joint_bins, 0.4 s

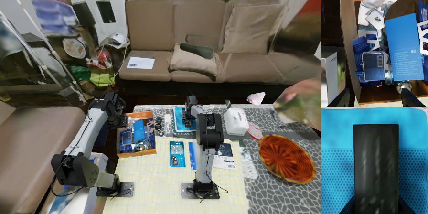R joints 2 119 82 -30 -1 0, 475 -215 35, 39 2 -92, 4 -100 0, 48. L joints -3 85 83 -76 2 -9, 292 209 207, 21 -4 -98, 9 -99 6, 67. Camera -89 -45 838, 64 4 -77, 2 -100 -3

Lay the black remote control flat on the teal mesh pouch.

130 135 129 127 129 131 83 128 128 128 128 128 128 184
